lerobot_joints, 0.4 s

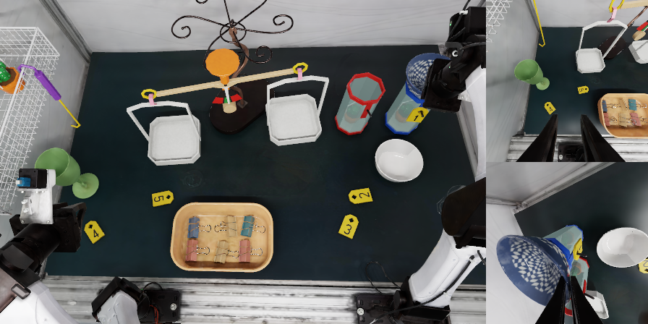R joints -7 115 119 -74 6 98, 451 -375 206, 31 -13 -94, -91 24 -34, 5. L joints 51 45 68 -81 33 42, 167 366 279, 71 -1 -71, -1 -100 0, 30. Camera 9 0 876, 39 7 -92, 2 -100 -7
{"right_j1.pos": -6.7, "right_j2.pos": 115.4, "right_j3.pos": 118.8, "right_j4.pos": -74.1, "right_j5.pos": 5.5, "right_j6.pos": 97.9, "right_grip.pos": 6, "left_j1.pos": 51.0, "left_j2.pos": 45.5, "left_j3.pos": 68.2, "left_j4.pos": -81.3, "left_j5.pos": 33.4, "left_j6.pos": 42.0, "left_grip.pos": 34}

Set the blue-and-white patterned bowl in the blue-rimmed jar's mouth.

{"right_j1.pos": -6.8, "right_j2.pos": 114.9, "right_j3.pos": 118.3, "right_j4.pos": -73.9, "right_j5.pos": 5.4, "right_j6.pos": 97.7, "right_grip.pos": 0, "left_j1.pos": 51.0, "left_j2.pos": 45.5, "left_j3.pos": 68.2, "left_j4.pos": -81.3, "left_j5.pos": 33.4, "left_j6.pos": 42.0, "left_grip.pos": 34}
